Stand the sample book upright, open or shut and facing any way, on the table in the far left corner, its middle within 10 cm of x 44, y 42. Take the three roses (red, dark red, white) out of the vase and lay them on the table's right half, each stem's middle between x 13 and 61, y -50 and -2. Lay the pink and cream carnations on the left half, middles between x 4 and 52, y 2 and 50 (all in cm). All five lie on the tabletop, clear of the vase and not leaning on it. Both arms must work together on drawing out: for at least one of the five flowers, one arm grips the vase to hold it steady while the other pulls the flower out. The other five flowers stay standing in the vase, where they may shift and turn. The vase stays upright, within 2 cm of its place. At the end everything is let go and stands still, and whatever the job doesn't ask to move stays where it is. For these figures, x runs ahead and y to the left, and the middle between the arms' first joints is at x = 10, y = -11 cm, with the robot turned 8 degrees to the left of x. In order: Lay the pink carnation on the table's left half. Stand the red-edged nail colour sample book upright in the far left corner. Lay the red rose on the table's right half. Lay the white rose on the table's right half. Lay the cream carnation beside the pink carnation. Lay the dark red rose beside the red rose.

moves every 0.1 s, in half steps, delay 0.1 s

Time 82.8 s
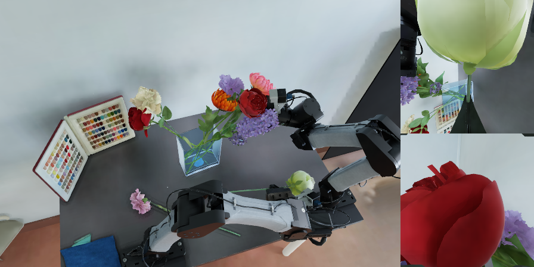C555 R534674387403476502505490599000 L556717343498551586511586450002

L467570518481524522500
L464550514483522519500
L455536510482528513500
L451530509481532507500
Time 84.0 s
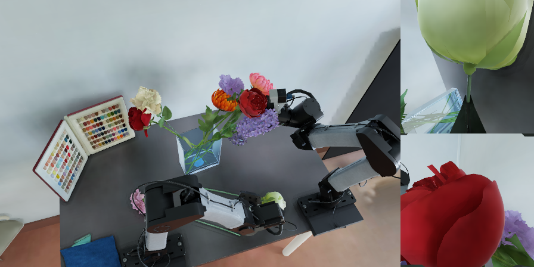C555 R534674387403476502505490599000 L542739345515567572485574435002

L499510506
L499508506
L499512506
L497516507
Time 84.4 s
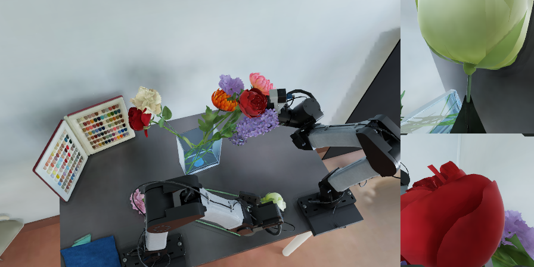C555 R534674387403476502505490599000 L542740345516567572485574435002

L497518507
L495516507500498502540
L497510507500498502540
L497508507500498502527
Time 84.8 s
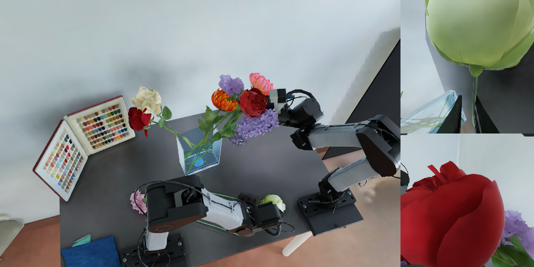C555 R534674387403476502505490599000 L542742345517567572485574435041

L497508507500498502508
L497508507
L499506504
hold
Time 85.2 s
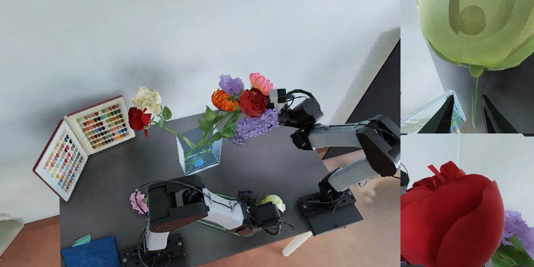C555 R534674387403476502505490599001 L541743345516567572485574434048

hold
hold
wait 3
L499484496
L498470490
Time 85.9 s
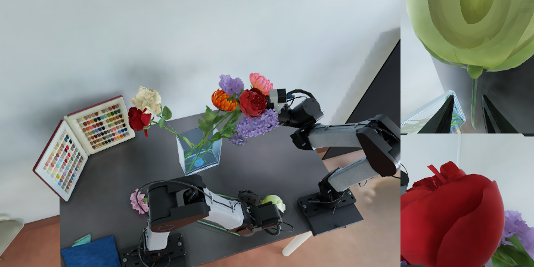C555 R534674387403476502505490599000 L541743345515567572484574434048

L500440478
L511404468502498489500
L535382467504492479500
L550380473506486475500
